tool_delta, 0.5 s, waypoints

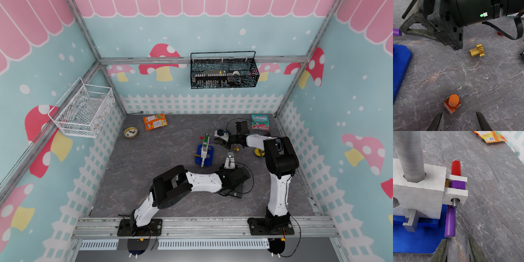R 121 813 577, -84 48 24, 15 -22 96, 23. L 183 804 415, 20 51 84, 98 -13 -16, 33. Camera 876, 0 78 63, 100 0 0

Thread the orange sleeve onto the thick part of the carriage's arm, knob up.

R500500500500500500501 L486495501505502513501
